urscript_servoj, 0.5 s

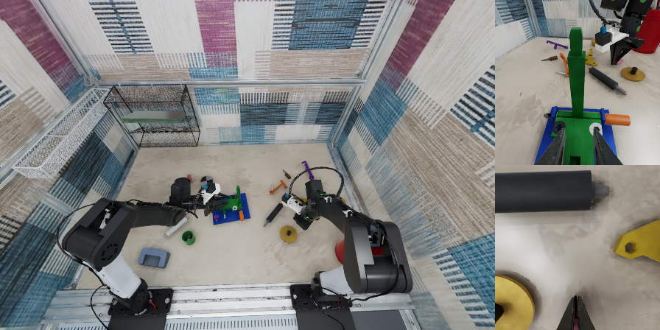R joints -2 87 43 -35 -11 -46, 269 -278 16, 18 18 -97, 72 -70 0, 3. L joints -22 103 41 36 52 23, 328 27 100, 21 -93 -28, -98 -22 -1, 27. Camera -45 -60 794, 62 -1 -78, -3 -100 -1
servoj([-0.0287, 1.5163, 0.7459, -0.6074, -0.1898, -0.8056]) # right
rq_move(248) # right
servoj([-0.3869, 1.8043, 0.7153, 0.6295, 0.8998, 0.4025]) # left
rq_move(179) # left

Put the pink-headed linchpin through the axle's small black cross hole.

servoj([0.0593, 1.4686, 0.9675, -0.9471, -0.2462, -0.4657]) # right
rq_move(255) # right
servoj([-0.3701, 1.4544, 0.6212, 0.2529, 0.7340, 0.7586]) # left
rq_move(177) # left
